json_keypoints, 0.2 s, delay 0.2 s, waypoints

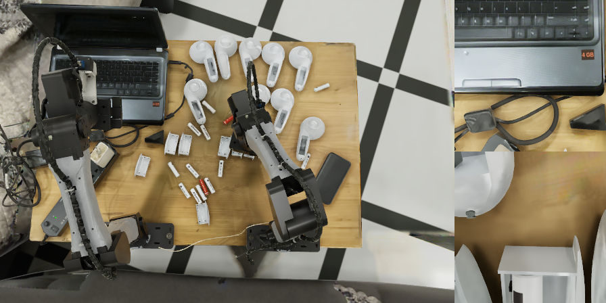R 246 -102 33, -2 0 -100, -23 -97 0, 10. L 277 248 306, 48 2 -88, -1 -100 -2, 93. Camera -17 -50 1263, 20 1 -98, 2 -100 0
{"right": {"points": [247.5, -102.3, 153.3, 249.1, -87.4, 33.3, 242.2, -117.1, 33.4]}, "left": {"points": [219.4, 245.3, 411.1, 276.5, 191.0, 304.4, 277.1, 304.2, 307.2]}}

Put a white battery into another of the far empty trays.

{"right": {"points": [248.0, -102.2, 153.3, 250.7, -84.9, 33.2, 242.7, -120.3, 33.4]}, "left": {"points": [219.3, 245.3, 411.2, 276.3, 190.9, 304.5, 276.9, 304.1, 307.2]}}
